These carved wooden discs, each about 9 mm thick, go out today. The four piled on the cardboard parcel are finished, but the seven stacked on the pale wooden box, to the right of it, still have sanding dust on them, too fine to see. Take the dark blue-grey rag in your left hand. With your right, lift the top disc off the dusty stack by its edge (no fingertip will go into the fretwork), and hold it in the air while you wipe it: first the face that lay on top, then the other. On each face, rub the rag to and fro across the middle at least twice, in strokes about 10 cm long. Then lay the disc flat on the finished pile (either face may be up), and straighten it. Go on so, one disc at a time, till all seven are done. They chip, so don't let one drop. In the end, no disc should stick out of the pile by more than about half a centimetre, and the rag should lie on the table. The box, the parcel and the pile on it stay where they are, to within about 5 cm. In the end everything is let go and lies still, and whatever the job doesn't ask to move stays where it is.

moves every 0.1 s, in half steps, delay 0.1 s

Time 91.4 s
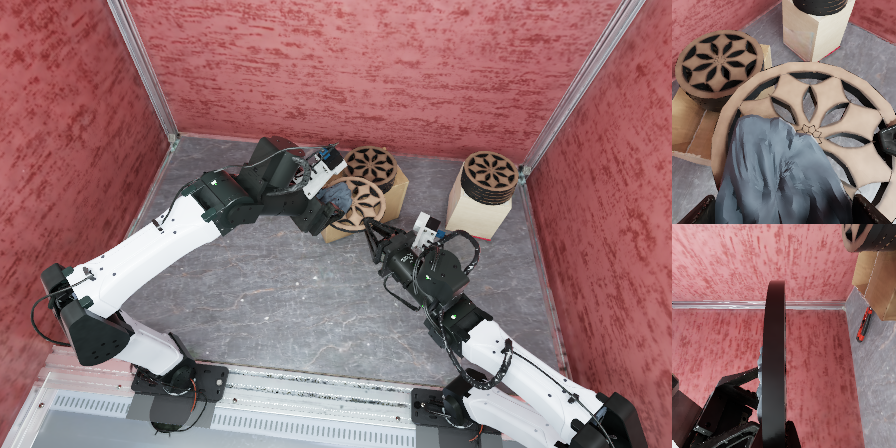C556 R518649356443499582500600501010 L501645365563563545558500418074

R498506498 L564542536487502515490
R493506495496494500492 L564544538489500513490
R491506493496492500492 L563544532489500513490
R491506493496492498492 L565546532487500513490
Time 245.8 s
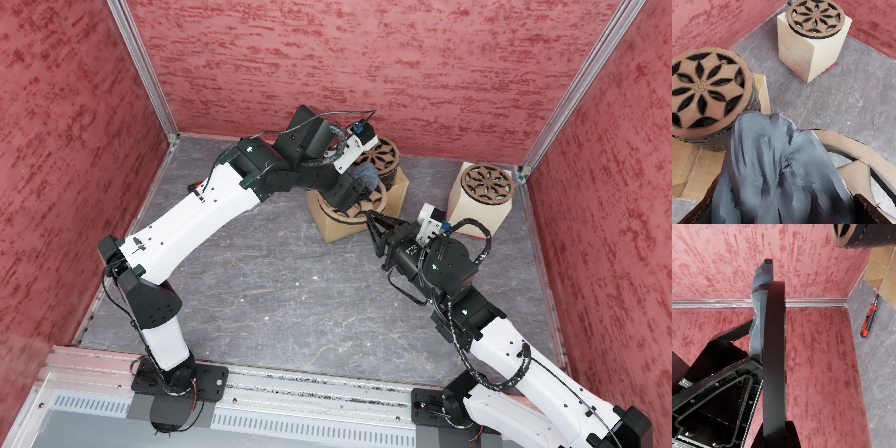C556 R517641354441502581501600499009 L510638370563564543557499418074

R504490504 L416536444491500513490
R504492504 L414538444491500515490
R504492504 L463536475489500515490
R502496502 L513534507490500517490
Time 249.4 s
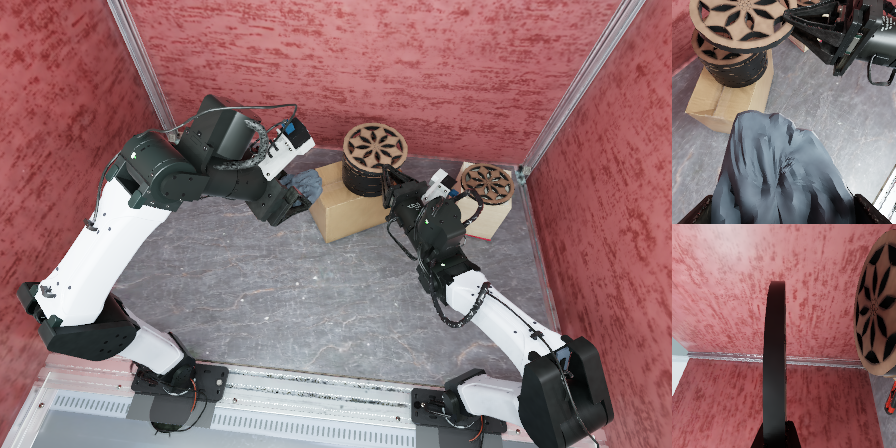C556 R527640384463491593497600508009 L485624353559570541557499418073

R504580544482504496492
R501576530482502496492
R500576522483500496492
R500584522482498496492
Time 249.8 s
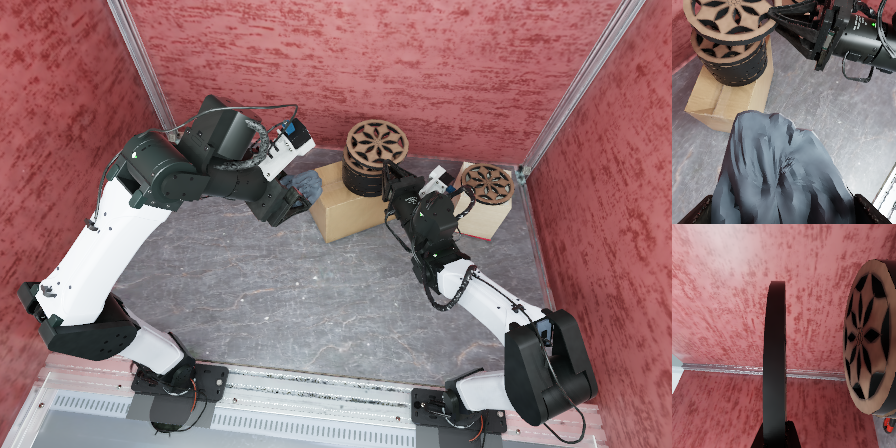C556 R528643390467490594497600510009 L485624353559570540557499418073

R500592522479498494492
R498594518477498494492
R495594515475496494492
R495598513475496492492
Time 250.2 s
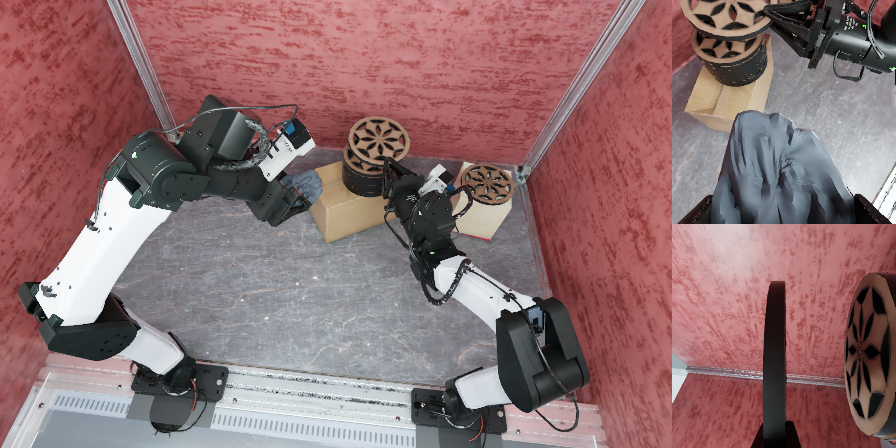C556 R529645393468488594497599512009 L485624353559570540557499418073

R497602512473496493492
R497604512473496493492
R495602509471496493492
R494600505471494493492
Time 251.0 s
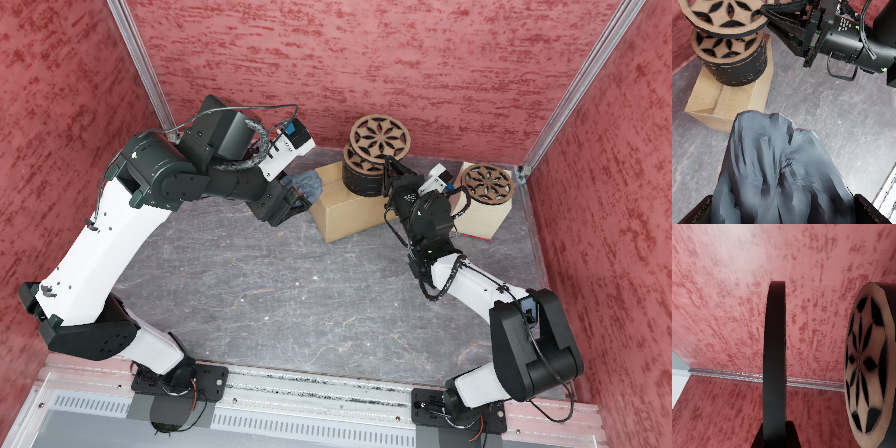C556 R530646394469487594496599513009 L485624353559570540557499418073

R492592503471494493492
R494572501475496494492
R496546498483496496492
R496522498490498497492
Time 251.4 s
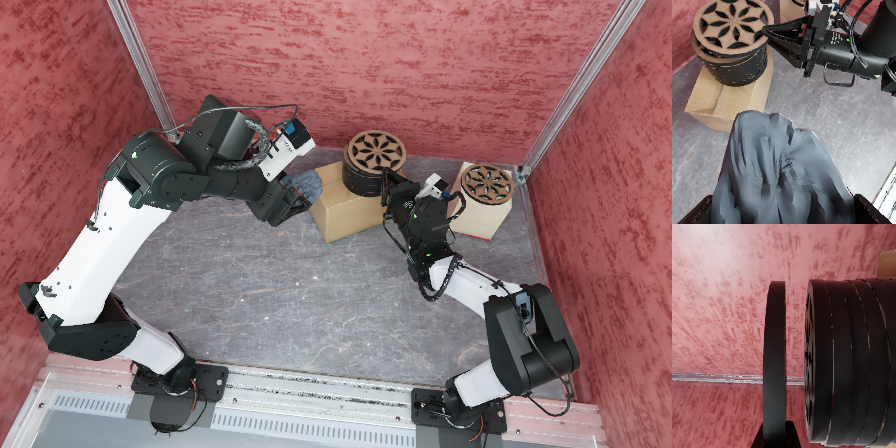C556 R529657395467498595499600502009 L485624353559570540557499418073

R498510498
hold
R500496500
R500494500
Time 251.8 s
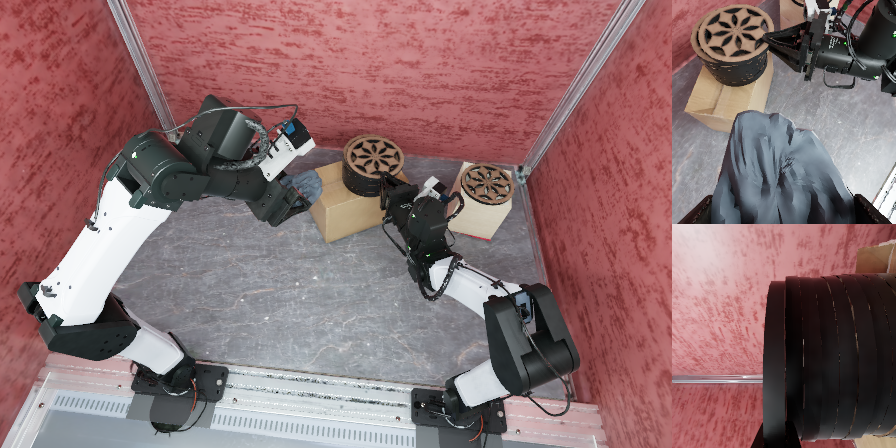C556 R529659395467501594500600499009 L485624353559570540557499418073

R500494500
R500494500
R500494500
R500494500
R500494500
R500494500
R500494500
R500494500
R500494500
R500494500
R500494500
R500496500
R500498500
R500498500502500500540
R500498500502500500540
R500498500502500500531
hold
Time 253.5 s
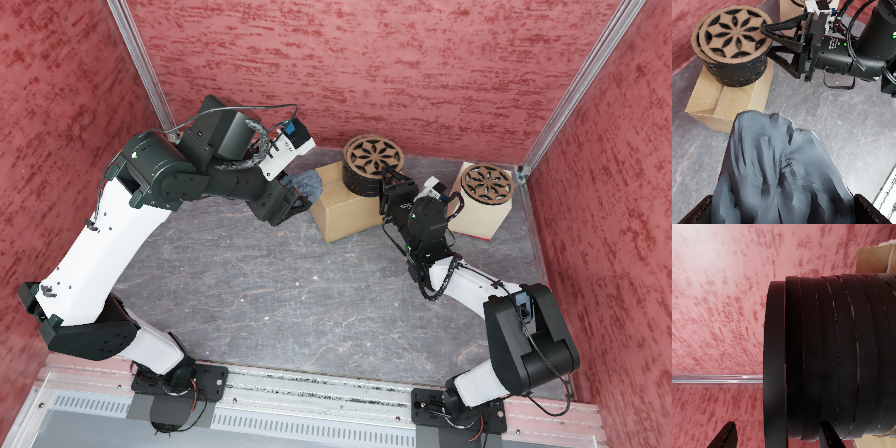C556 R529659395467501594500600499049 L485624353559569541557499418073

R505502487
R510504475500500500500
R514508460496500498500
R518514454492500497500
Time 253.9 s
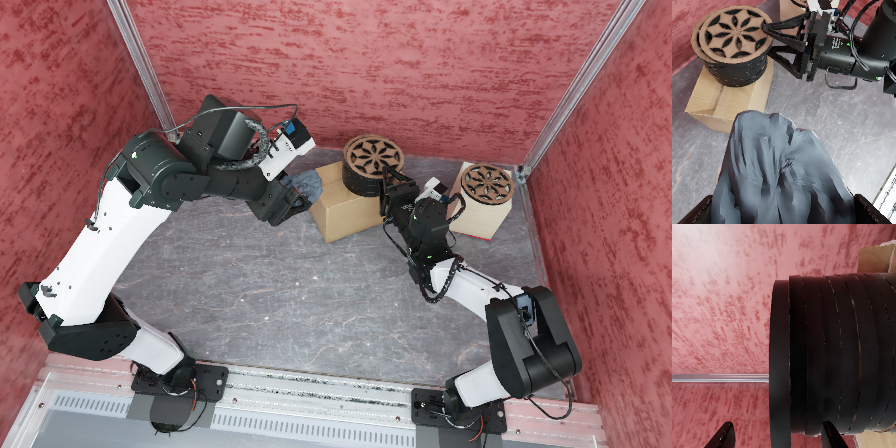C556 R530657392467499594499600501050 L485624353559569541557499418073

R518518454485500493500
R518530458479500492500
R513540471477500492500
R507546491479500492460
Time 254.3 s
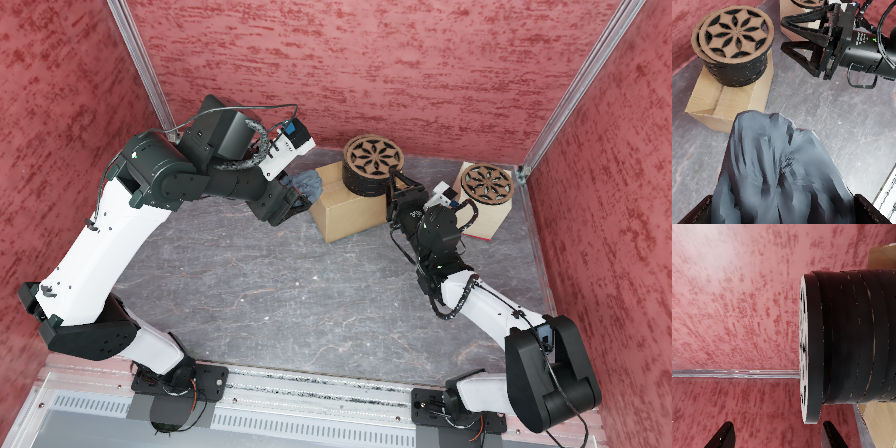C556 R533652385467499594499600501050 L485624353559569541557499418073

R501552508481500492460
R498548516483500494477
R498540516485500493500
R496530518487500495500
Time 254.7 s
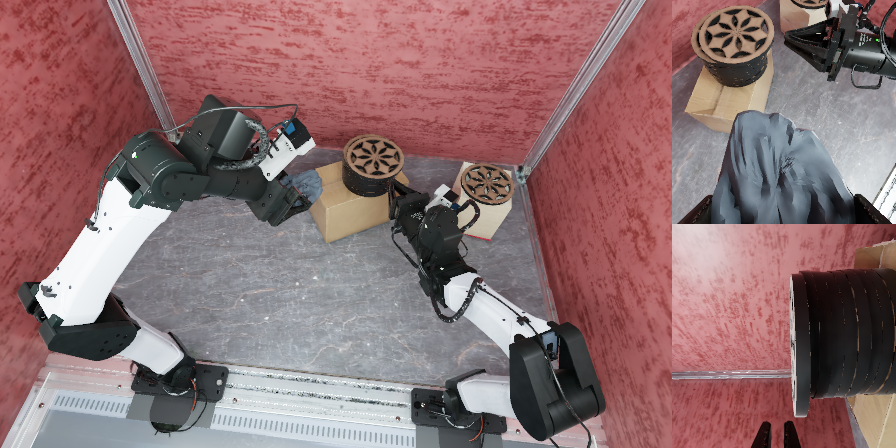C556 R533656386467504594501600496008 L485624353559569541557499418073

R496522520492500497500
R494520525494500497500
R494522525492500497500
R496518518494500497500
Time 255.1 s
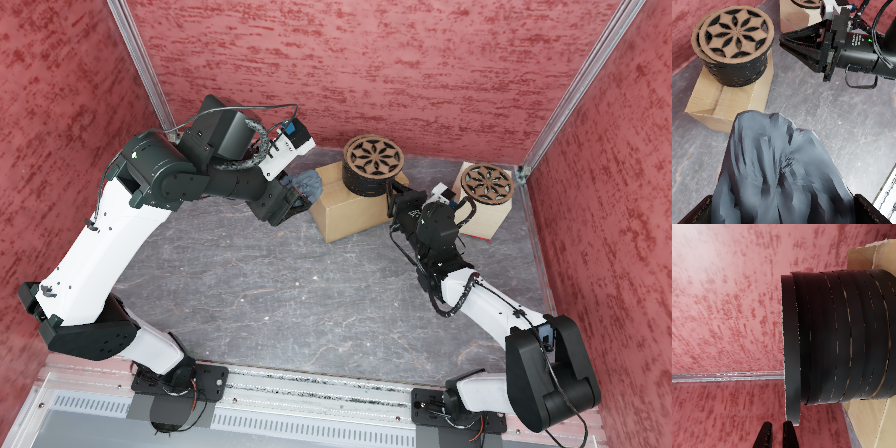C556 R532657388467506594501600494008 L485624353559569541557499418073

R499512512
R501516508
R501518508494500497500
R501518508494500497500
R501518508494500497500
R501518506
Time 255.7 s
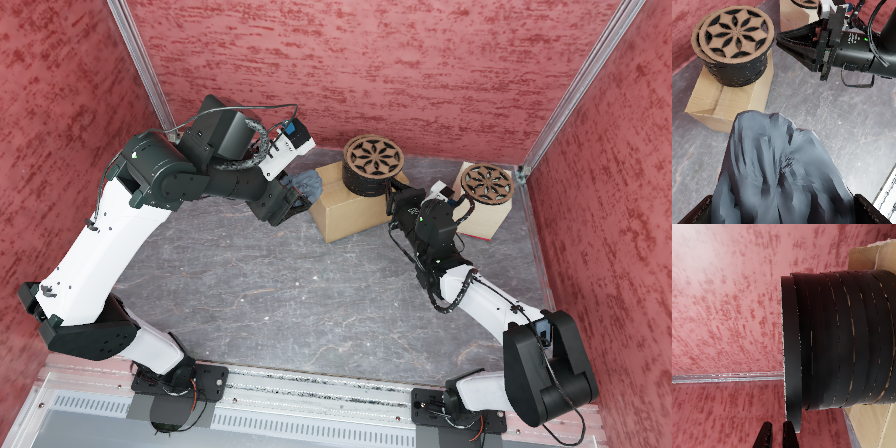C556 R532657389467506594501600494008 L485624353559569541557499418073

R500514504
R500508502
hold
hold
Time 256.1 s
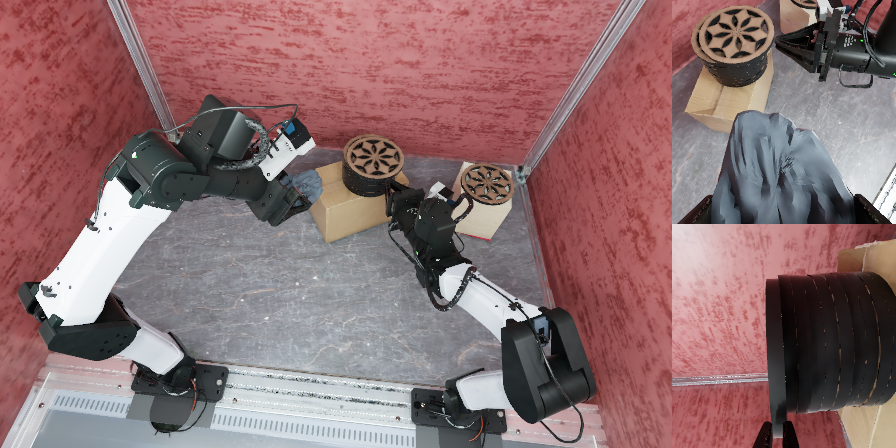C556 R532659389467509594502600492008 L485624353559569541557499418073

hold
R497496508
R495494515
R494494519
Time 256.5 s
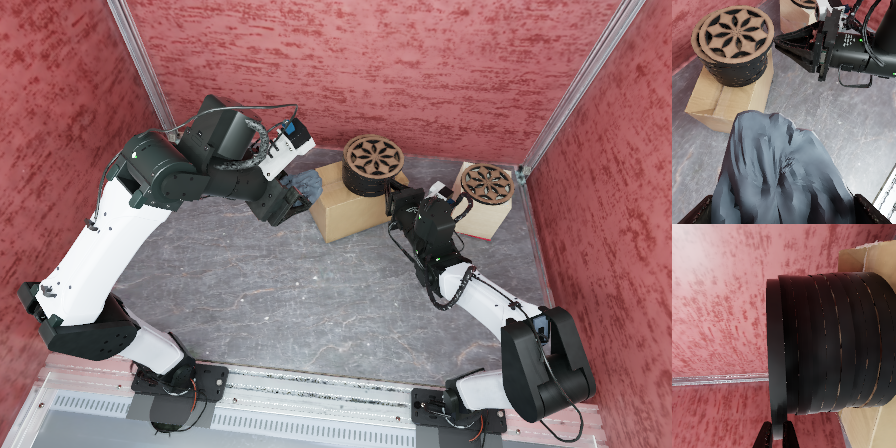C556 R531658390467509594503600492008 L485624353559569541557499418073

R494496519
R494500519
R494500519
R494500519
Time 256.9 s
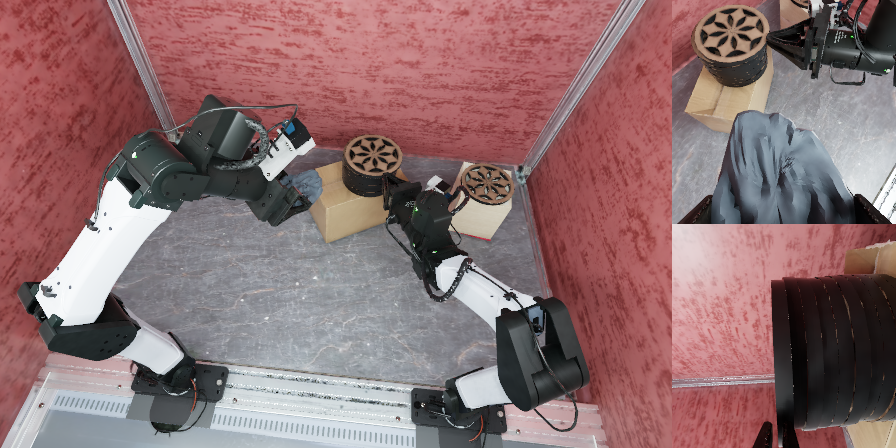C556 R530658394467509594503600491008 L485624353559569541557499418073

R494498519
R495498513
R499498506
R503502490
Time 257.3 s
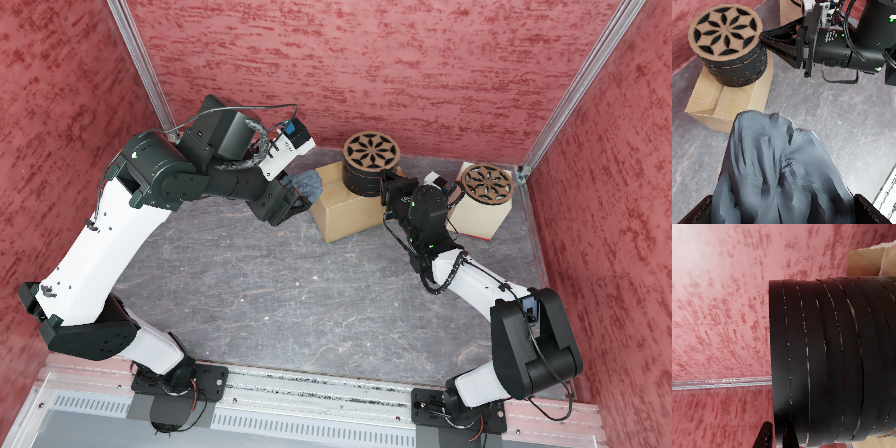C556 R529658396467509594503600491008 L485624353559569541557499418073

R508506477
R513502465
R516496452
R540484458494506503540
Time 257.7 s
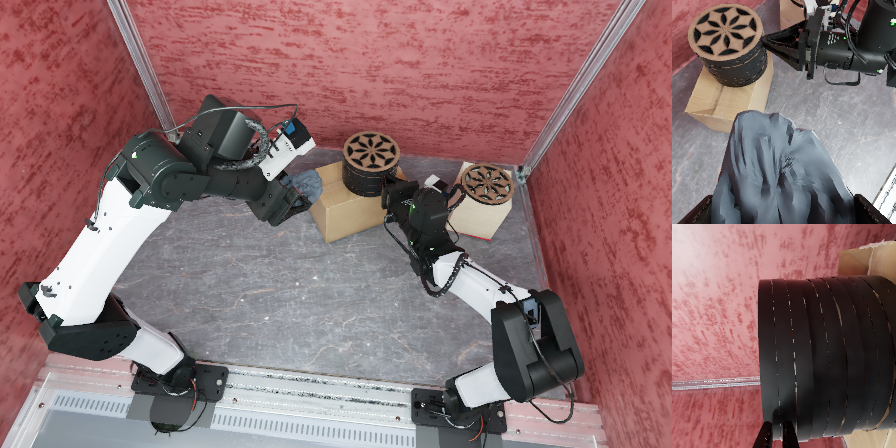C556 R530659393467510594503599490008 L485624353559569541557499418073

R565486466484514502540
R584508480472518501540
R587524490464520499540
R584532496460518502540
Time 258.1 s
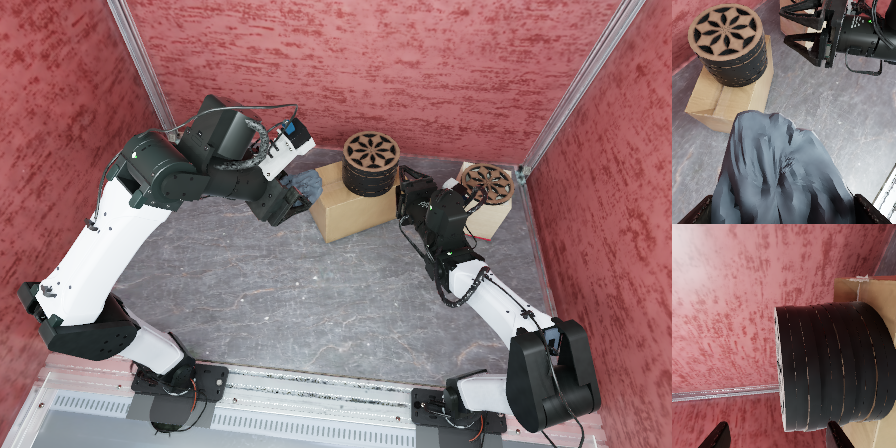C556 R542656391476517595503599483075 L485624353559569541557499418073

R580534496460518504522
R578534495462518504506
R576534495462518504500
R576536497462518504500
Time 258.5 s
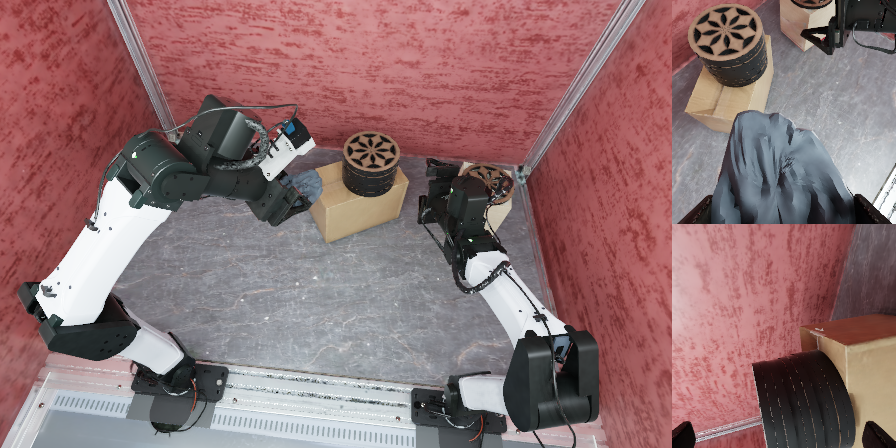C556 R557659392486533593501594467095 L485624353559569541557499418073

R576544499460518504500
R576554501458518504500
R574556499458518504500
R574554499458518504500
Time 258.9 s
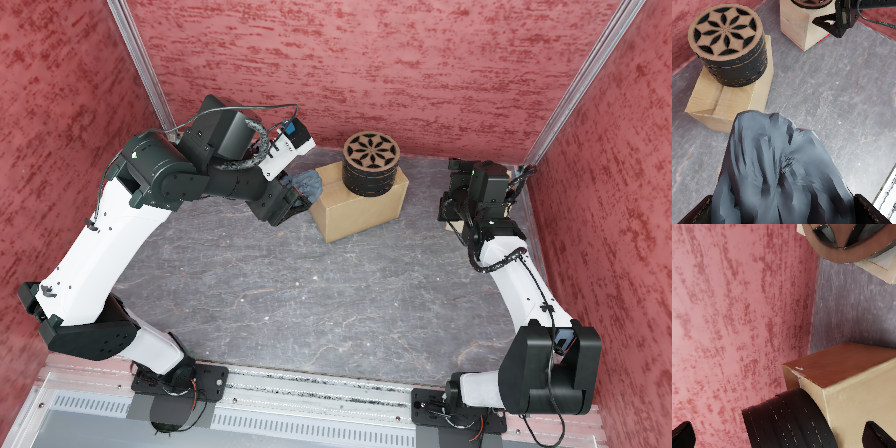C556 R570663395495548587496587452095 L485624353559569541557499418073

R574550497460518502500
R574550497460518502500
R572552495460518502500
R572556495458518500500
